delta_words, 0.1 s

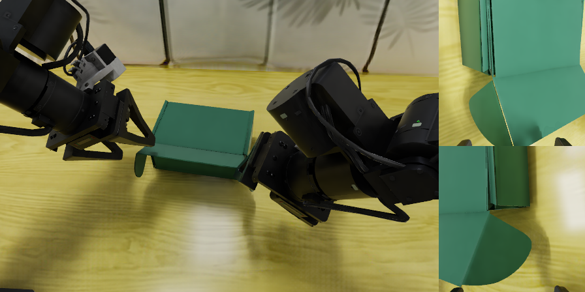R 57 425 314, -42 77 48, 80 56 -19, 64. L -120 403 363, 60 79 15, 80 -58 -15, 61. Camera 514, 0 75 67, 100 0 0

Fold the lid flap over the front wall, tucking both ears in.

R left 9 up 12 away 9 tipnear 1 ccw 4 tipleft 1 close 1 L left 1 down 8 near 3 tipaway 3 ccw 1 open 1
